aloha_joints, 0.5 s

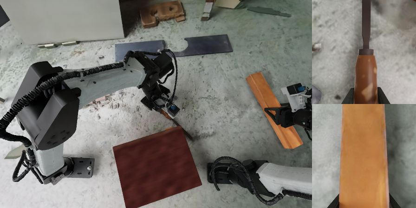R joints -53 99 47 -29 -33 -70, 249 -490 27, 52 22 -83, 34 -94 -3, 49. L joints -45 128 92 -54 30 88, 234 -41 20, -36 -34 -87, -73 69 3, 28. Camera 94 -28 597, 27 2 -96, 3 -100 -1
[-0.787, 2.241, 1.600, -0.943, 0.517, 1.539, 0.29, -0.930, 1.729, 0.821, -0.506, -0.577, -1.223, 0.52]

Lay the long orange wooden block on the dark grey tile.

[-0.804, 2.342, 2.026, -1.239, 0.522, 1.507, 0.00, -0.874, 1.570, 0.979, -0.759, -0.560, -1.144, 0.06]
